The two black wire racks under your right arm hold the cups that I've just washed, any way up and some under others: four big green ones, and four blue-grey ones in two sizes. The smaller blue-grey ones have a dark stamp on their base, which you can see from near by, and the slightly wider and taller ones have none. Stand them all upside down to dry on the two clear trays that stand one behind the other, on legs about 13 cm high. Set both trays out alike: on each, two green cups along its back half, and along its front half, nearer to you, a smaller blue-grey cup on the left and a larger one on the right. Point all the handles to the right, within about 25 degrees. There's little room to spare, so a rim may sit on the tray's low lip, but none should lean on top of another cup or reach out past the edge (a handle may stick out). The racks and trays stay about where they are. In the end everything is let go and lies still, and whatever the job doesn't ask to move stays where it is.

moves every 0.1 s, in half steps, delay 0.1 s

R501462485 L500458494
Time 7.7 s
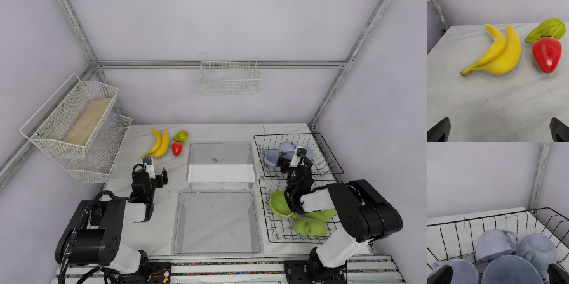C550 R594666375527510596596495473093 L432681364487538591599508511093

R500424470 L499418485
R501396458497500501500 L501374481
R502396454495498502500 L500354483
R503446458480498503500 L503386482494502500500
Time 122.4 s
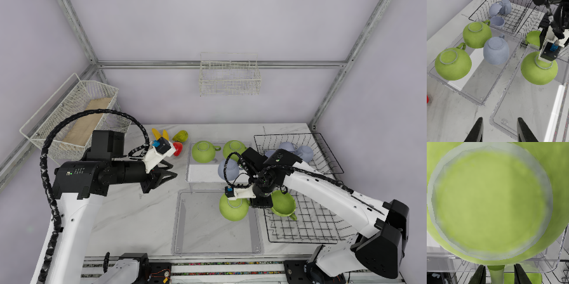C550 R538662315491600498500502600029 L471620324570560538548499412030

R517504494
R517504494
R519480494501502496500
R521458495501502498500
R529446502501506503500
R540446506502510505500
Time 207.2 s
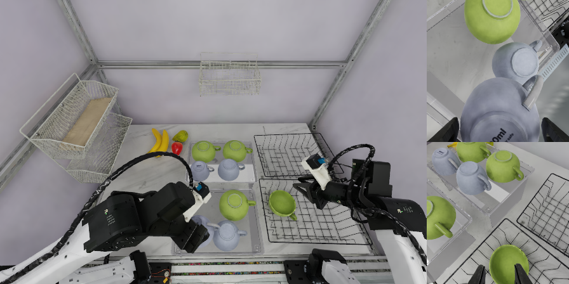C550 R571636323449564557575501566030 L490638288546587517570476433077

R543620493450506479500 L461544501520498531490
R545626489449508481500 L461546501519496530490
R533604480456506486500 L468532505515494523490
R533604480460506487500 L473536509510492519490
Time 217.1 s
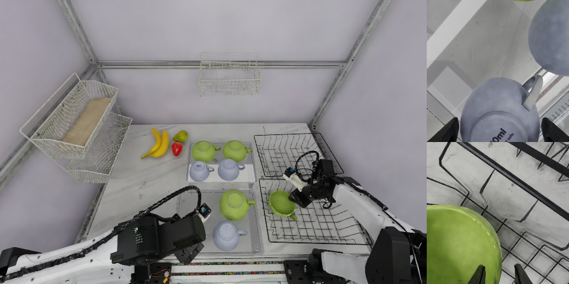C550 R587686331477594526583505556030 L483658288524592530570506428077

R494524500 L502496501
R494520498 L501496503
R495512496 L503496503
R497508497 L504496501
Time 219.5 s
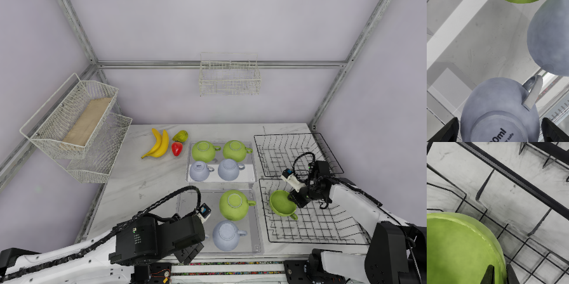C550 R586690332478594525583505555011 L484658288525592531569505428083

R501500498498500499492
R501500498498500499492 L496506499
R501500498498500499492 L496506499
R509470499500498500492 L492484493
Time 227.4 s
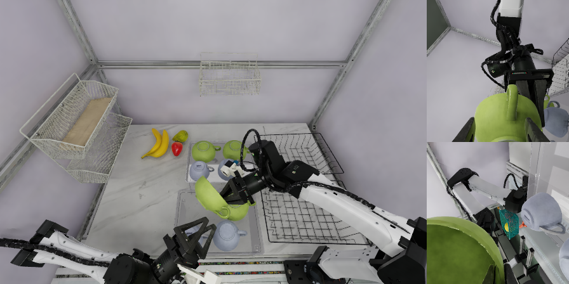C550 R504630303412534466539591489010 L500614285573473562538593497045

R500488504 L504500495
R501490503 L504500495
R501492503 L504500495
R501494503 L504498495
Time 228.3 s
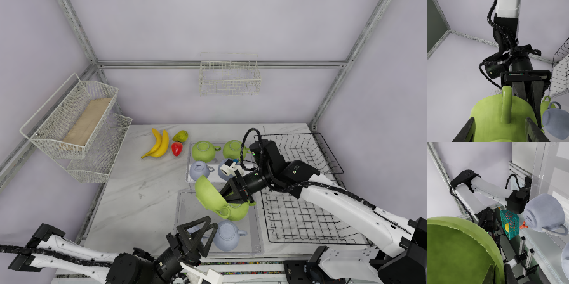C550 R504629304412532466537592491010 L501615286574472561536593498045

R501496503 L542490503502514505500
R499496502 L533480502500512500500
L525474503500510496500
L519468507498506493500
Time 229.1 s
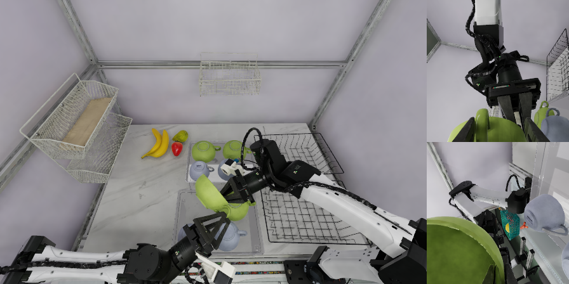C550 R504629304411532467537592491010 L510618290579478557526596501045

L510468508497502490500
L505470504497502490500
L501470503497502490500
L500472504499502491500
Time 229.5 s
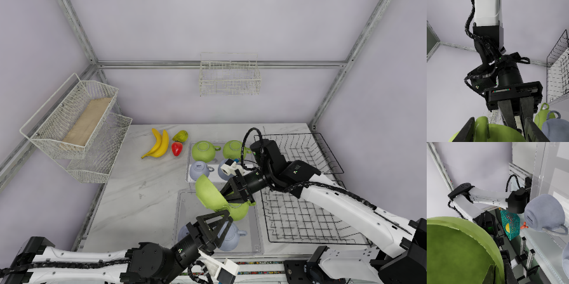C550 R504629304411532467537592490010 L512618290580478556526596500045

L499472504499500491500
L499472504499500491500
L499472504499500491500
L499474504499500491500
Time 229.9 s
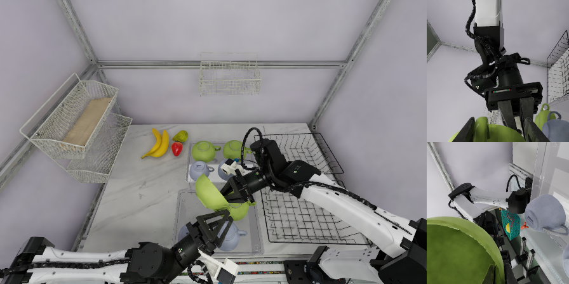C550 R504628304411532467537592490010 L512617290580478556527596500045

L499474504499500491500
L499474504498500493500
L499474504498500493500
L499476504498500493500
L500476504498500493500
L500476504498500493500
L500476504498500493500
L499474504498500493500
L499474504498500493500
L499478504498500493500
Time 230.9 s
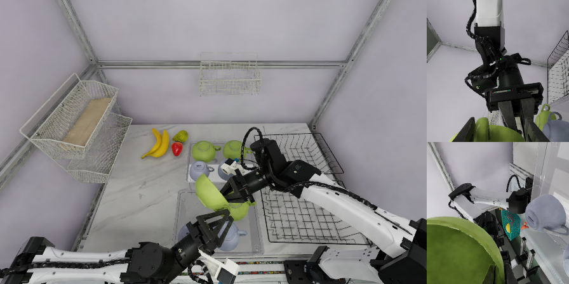C550 R504628304411532467537592491010 L512617290580477556527596500045

L499482504
L499482504498500493500
L499482504
L499482504
L499482504498500493500
L499482504498500493500
L497480503498500493500
L497482503498500493500
L495472507499498491500
L495464509500498489500
L495464509500498489500
L493468506499498491500
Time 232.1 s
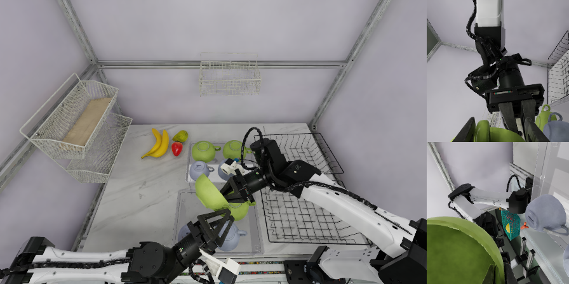C550 R504628304411532467537593491010 L513616291580478556527596500045

L497480503498500493500
L498488499
L498494499499502497500
L498494499
L498494499
L498494499
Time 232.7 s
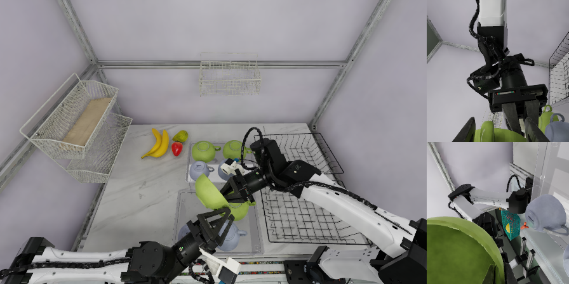C550 R504628304411532467537593491010 L513615291579477556528596500045

L498494499
L498494499
L498494499
L498494499
L498494499
L498494499
L498494499
L498494499
L500496500
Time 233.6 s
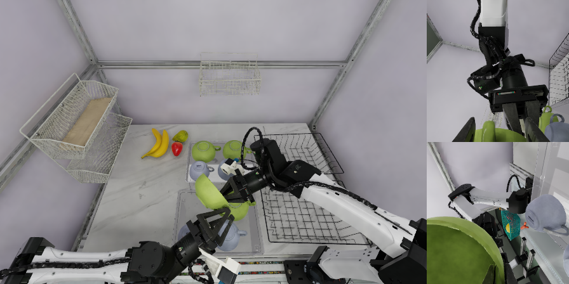C550 R504628304411532467537593491010 L512615291579476556529596499045

hold
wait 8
L499498502500500500460
L500498500500500500460
L500500500500500500475
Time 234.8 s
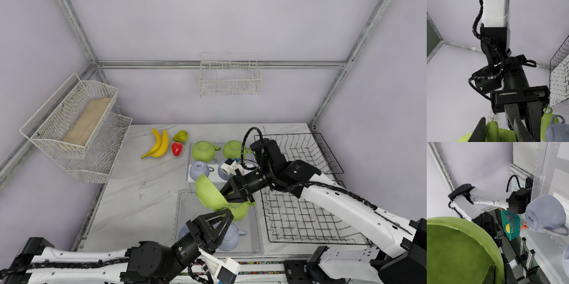C550 R504628304411532467537592491010 L512613291579475556531595499018

L504514500500500504489
L504514501500500504489
L504514501500500504489
L502512501
L502512501
R500500500501500498516 L504512501
R500500500501500498516 L504514500
R500500500501500498513 L504514500
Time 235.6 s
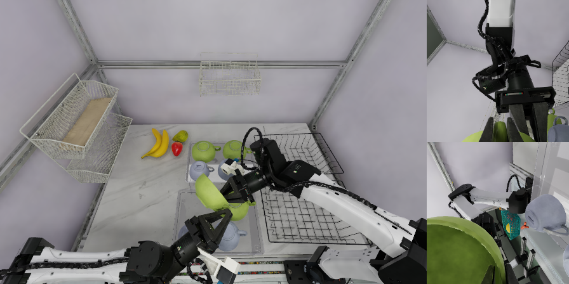C550 R504628304411532467537592490011 L512613291579474556532595499011

L500504500
L498504499
L498504499
R524494509 L498504499
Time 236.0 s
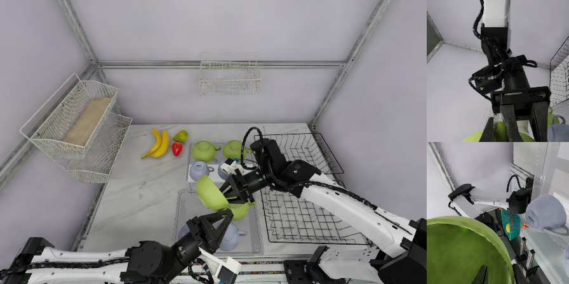C550 R504628304411532467537593491025 L513614291579476556530595499011

R548488516 L500504500
R568484517503504497500 L498504499
R579484512508504496500 L498504499
R588492494514508490506 L497504509486496508490
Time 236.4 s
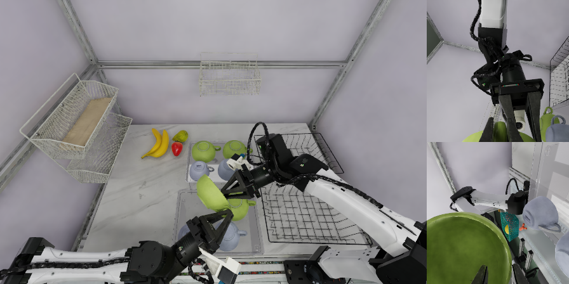C550 R510626308411533470537593493025 L513614291580476556529596499011

R595504480517512483506 L494496517474490514490
R600514473522518474500 L489488524464486517490
R601524480524522469500 L481480527460482517490
R602534491525526462500 L478496530456482520490
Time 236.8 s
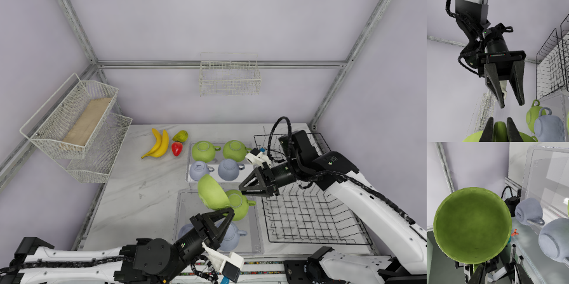C550 R523622308410539482539592503030 L514615293579491560521597488011

R601542499524526458500 L480516531454482526490
R600544505525526456500 L484530530453482529490
R600544507523526455500 L484538532455480530490
R600542512522526453500 L483538530455480530490
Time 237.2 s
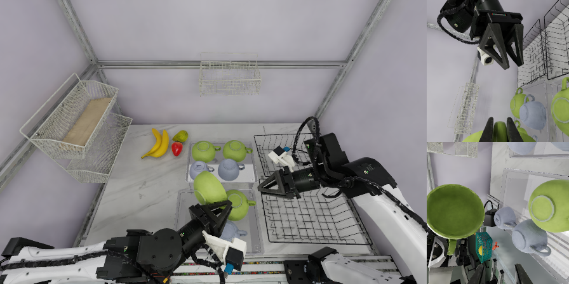C550 R537622309415553502553584513030 L512614296575514565511594467011

R597542515520524452500 L479536527454482528490
R597540521519524449500 L480534525454482526490
R598542524517524449500 L478534524454484526490
R598540530517522449500 L479538522454484526490
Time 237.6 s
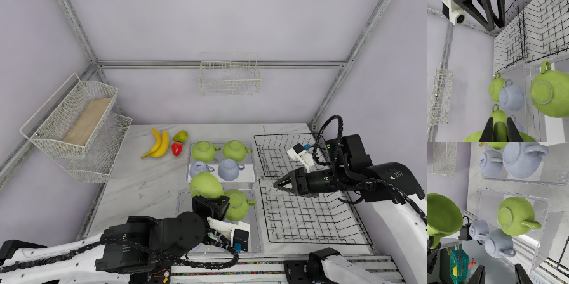C550 R548624313426564520567572517030 L511618300567537565502586449011

R596540534515522448500 L480538520454484526490
R594538539513522447500 L481540516456486526490
R592536545511524447500 L482540515456486526490
R593536554509524446500 L481544516456486526490
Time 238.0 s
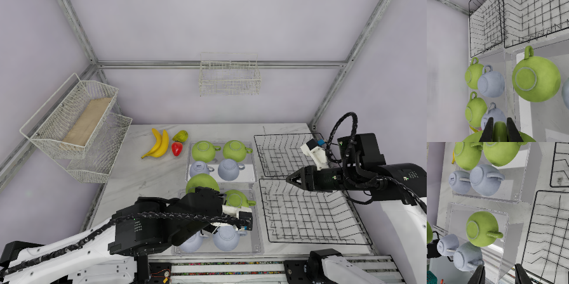C550 R562626320446576537584551517030 L510624305553563557496569427011

R593534560508524443500 L479544516459486525490
R572528548505520457500 L482532508470492519490
R570524554507520458500 L483532506472492519490
R574522559508522456500 L485534507470492519490
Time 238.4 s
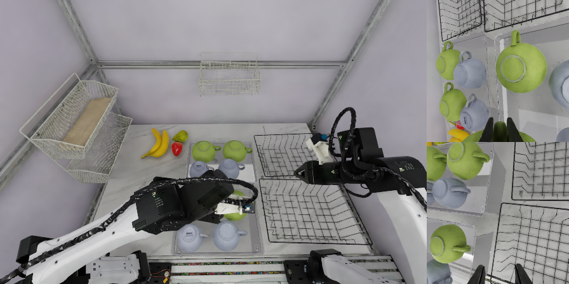C550 R571629327465583544593533513030 L508630308542578546495553415011

R563518553506520462500 L486526510477492517490
R566518563504520461500 L485534512473492520490
R567516567505522457500 L482538508471492521490
R561514561506520462500 L483532511476492519490
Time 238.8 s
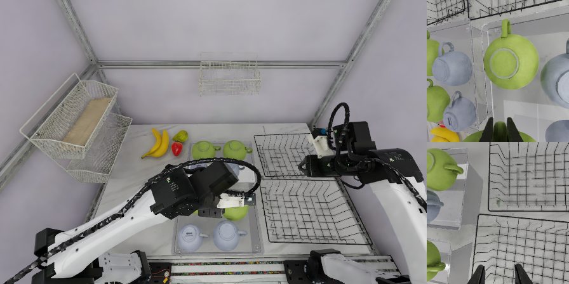C550 R578631334481585548598517509030 L508635309534587535495539408011

R547512541504516472500 L481544510471492521490
R532508518503512482500 L479550509465492525490
R521504508502508488500 L479556511464490527490
R518506504501508492500 L478560507466492528490
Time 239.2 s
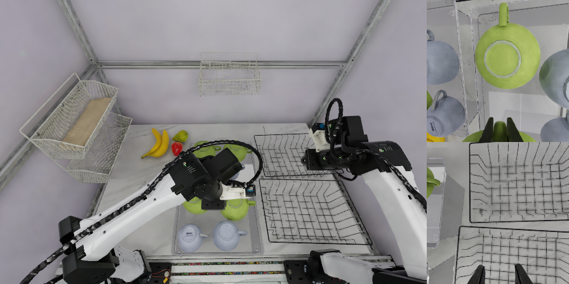C550 R584632342495586551600504503030 L507641313524595521498522402011

R514506503498506493500 L476552495471496526490
R515508501498506493500 L476540491476498523490
R513508500498506495500 L476530491482498519490
R513510500498508495500 L476526491485500518490
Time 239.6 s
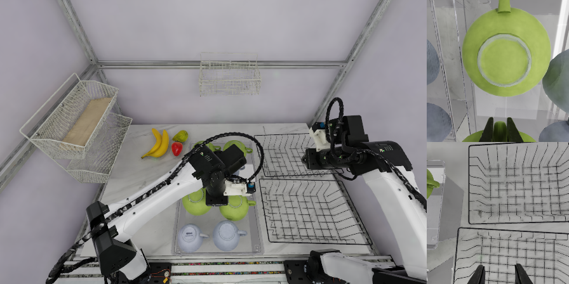C550 R584632342495585552600503504030 L507649315514599509500509400011

R513510500498508495500 L476526491487500517490
R513510500498508495500 L476524491487500517490
R513510500498508495500 L476524491489500517490
R513510500498508495500 L476526491489500519490
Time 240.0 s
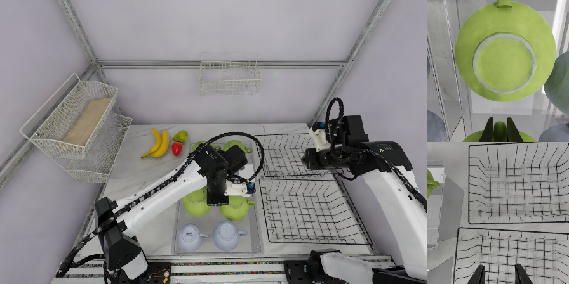C550 R584632342495585552600503504030 L507652315511599505501505400011

R513510499498508495500 L474522490489500517490
R511510500498506495500 L474516488490500515490
R509510499497506497500 L474510488493500514490
R506510500 L474506488493502512490
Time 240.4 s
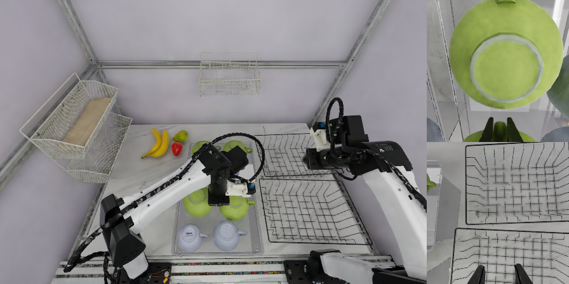C550 R585632342498585552600501503030 L507655315509600503501503400011

R504510500 L476506491493502512490
R504510500 L476506491493502512490
R504510500 L476506491493502512490
R503510499 L474506488495502513490
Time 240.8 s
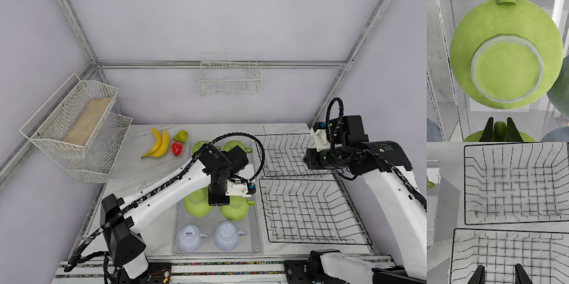C550 R586632342498585552600500502030 L508655315509600502501502400011

R503510499 L474506488495502513490
R503510499 L476506491496500511490
R503510499 L479506492496502511490
R503510499 L479506492496502511490
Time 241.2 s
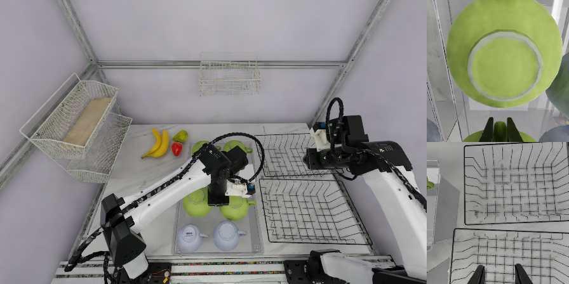C550 R586632342499585552600500502030 L507655315508600502501502400011

R503510499 L479506492496502511490
R503510499 L479504492497502509490
R501510498 L481504493497502509490
R501508498 L481504493497500509490
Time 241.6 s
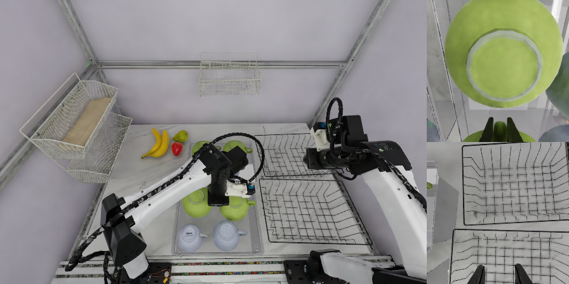C550 R586632342499585552600500501030 L507655315508600501501501400011

R501508498 L481504493497500509490
R501508498 L481504493497502509490
R501508498 L481504493497502509490
R501508498 L481504493497502509490
R501508498 L481504493497502509490
R501506498 L481504493497502509490
L482504496497500509490
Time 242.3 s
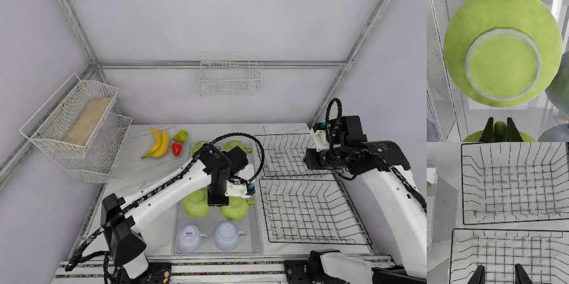C550 R586633342500586551600500501030 L506655315507600501501501400011

L486504497500500506490
L492502499
L493500502
L494500500
